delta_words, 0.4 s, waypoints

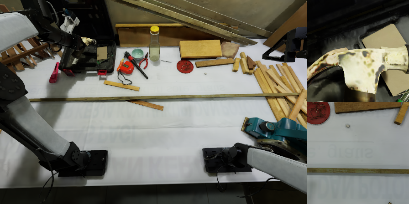R 362 217 225, 0 88 48, 100 -1 3, 95. L -387 406 487, 4 80 60, 95 16 -27, 31. Camera 539, 0 93 36, 100 0 0

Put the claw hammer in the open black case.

L left 54 down 25 away 25 tipnear 3 cw 3 tipright 3 close 13
